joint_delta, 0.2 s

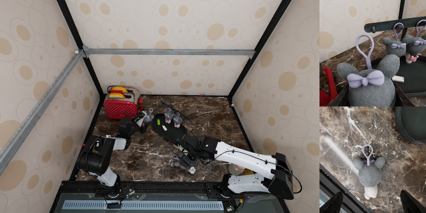R joints 60 73 55 -57 5 8, 144 -93 121, 20 17 -96, 77 -64 5, 87. L joints -12 92 30 48 28 12, 386 141 143, 74 -64 -21, -67 -74 -9, 58. Camera -139 71 893, 65 -1 -76, 0 -100 2

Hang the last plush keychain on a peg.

R478529478487447432501 L491596516673539485489
